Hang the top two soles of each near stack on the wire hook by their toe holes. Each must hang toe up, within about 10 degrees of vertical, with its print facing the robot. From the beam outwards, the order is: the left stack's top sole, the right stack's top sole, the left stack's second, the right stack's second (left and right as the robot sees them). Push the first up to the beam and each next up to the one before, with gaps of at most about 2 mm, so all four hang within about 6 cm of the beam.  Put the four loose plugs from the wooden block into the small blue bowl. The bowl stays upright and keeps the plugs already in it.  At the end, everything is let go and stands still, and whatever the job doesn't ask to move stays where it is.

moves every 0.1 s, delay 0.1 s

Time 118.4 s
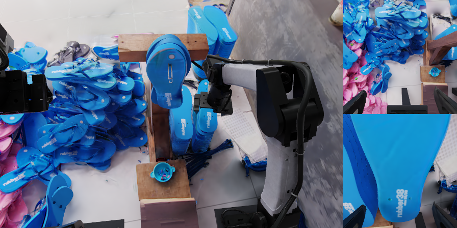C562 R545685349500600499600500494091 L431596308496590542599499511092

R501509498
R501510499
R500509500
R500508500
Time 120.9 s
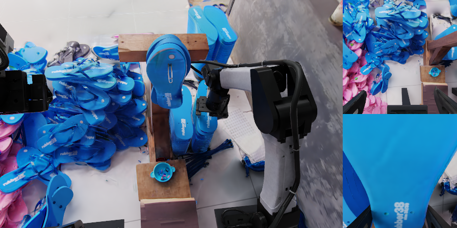C562 R545691348500600498600500493070 L431596308496590542599499511092

hold
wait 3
R500491500507500500490
R500484501514500499490
R499475498520500498490
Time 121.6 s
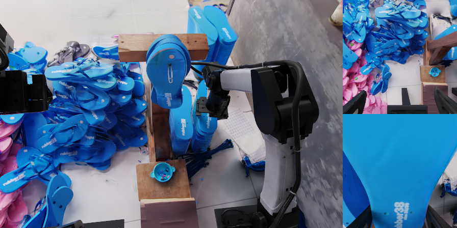C562 R545690347498600507600502493070 L431596308496590542599499511092

R500469496523501497490
R498466493524501496490
R498466493524501496490
R496465490525501496490
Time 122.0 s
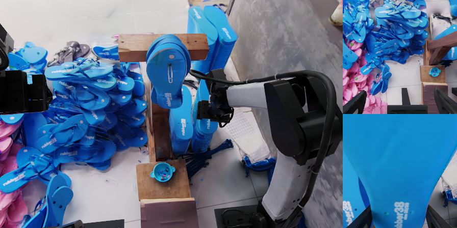C562 R544683345498595530600504494070 L431596308496590542599499511092

R494463487525502496490
R491461482525502496490
R491461480526503497490
R493463476526504497490
